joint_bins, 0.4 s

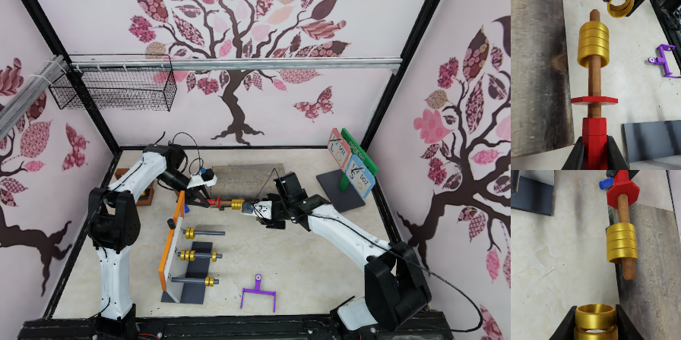R joints 28 84 59 -27 -19 -60, 313 -80 146, 36 56 -75, 92 -7 39, 36. L joints -12 126 110 -81 47 84, 371 101 133, -23 -70 -68, -97 13 20, 20. Camera -124 -51 889, 64 -2 -77, -2 -100 0

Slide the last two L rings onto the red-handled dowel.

122 134 132 134 131 121 80 128 128 128 128 128 128 0
